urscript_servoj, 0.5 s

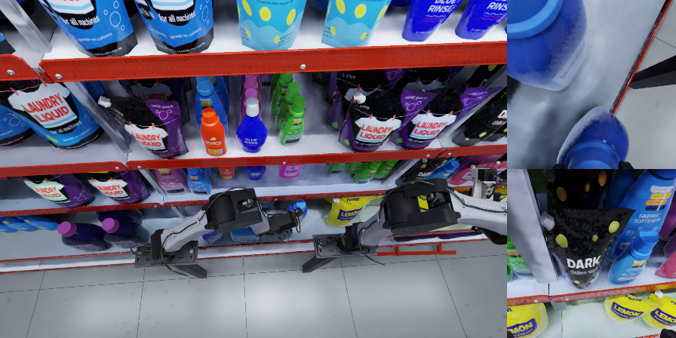R joints -98 88 77 -76 -55 -93, 101 -598 228, 81 -14 -57, -11 -99 8, 92. L joints -78 142 65 16 -6 -17, 112 -132 -151, 21 -44 -87, -87 -49 4, 33. Camera -164 21 941, 46 -3 -89, -5 -100 0
servoj([-1.7163, 1.5322, 1.3369, -1.3317, -0.9523, -1.6230]) # right
rq_move(0) # right
servoj([-1.3680, 2.4766, 1.1358, 0.2773, -0.1131, -0.3033]) # left
rq_move(163) # left

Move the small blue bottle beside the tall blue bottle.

servoj([-1.4108, 2.5857, 1.2957, 0.0653, -0.3144, -0.6906]) # left
rq_move(255) # left
